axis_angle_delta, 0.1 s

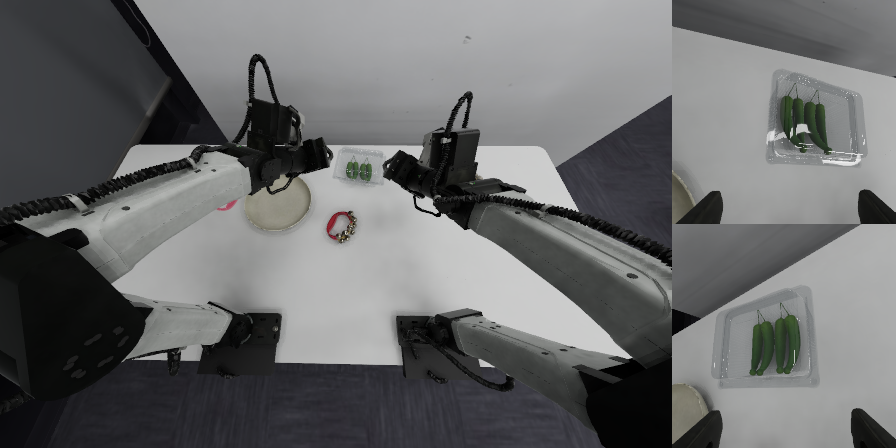R 392 -155 154, 73 25 -64, -16 -84 -51, 76. L 424 62 166, 63 -43 -65, -10 -87 49, 77. Camera 60 2 568, 39 2 -92, 2 -100 -1

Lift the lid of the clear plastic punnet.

right position: 0.6 0.3 0.6; rotation: 0.52 -0.84 -0.18 2.2; gripper: 7.6
left position: 1.0 -1.9 -0.3; rotation: -0.91 -0.29 -0.28 3.8; gripper: 7.6
